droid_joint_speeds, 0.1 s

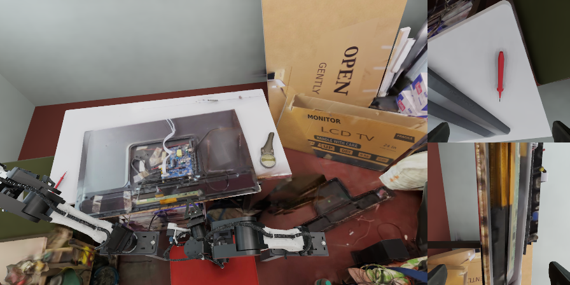R joints 94 138 48 70 74 -69, 134 88 16, 94 32 -9, 9 1 100, 93. L joints 66 121 101 -69 16 -98, 211 664 91, 27 -10 -96, 28 96 -2, 93. Camera -107 -21 985, 48 2 -88, 1 -100 -2

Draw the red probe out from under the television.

[0.16, -0.06, -0.11, 0.01, 0.00, 0.02, 0.00, 0.00, 0.00, 0.00, 0.00, 0.00, 0.00, 0.00]
